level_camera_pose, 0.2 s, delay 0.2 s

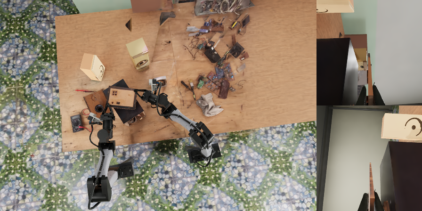R -130 1044 290, -90 -2 43, 0 100 5, 6. L -294 1047 204, -3 -4 100, 2 -100 -4, 7. Camera 1307, 0 98 19, 100 0 0
R468761323410498543500600505006 L427762301497496600502400496007

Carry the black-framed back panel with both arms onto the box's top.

R468768322409501541502600501000 L428769300497500600500400500000
